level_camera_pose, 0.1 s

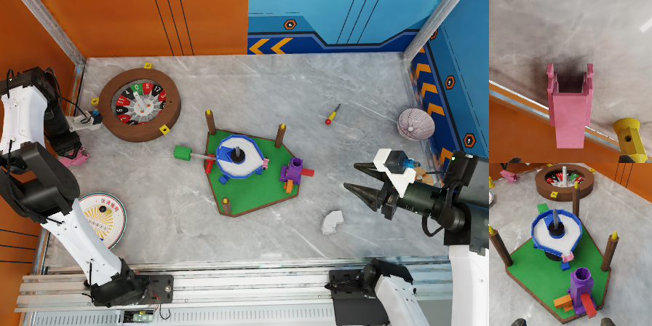R 230 562 186, -77 42 48, 53 -1 85, 44. L -505 756 335, -23 96 -19, 66 1 -75, 58. Camera 837, 0 93 36, 100 0 0
R558641296423542548553499585044 L374689334477596481566501425058

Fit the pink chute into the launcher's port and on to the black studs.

R558641296423542548553500585044 L373693333478596482566501425058
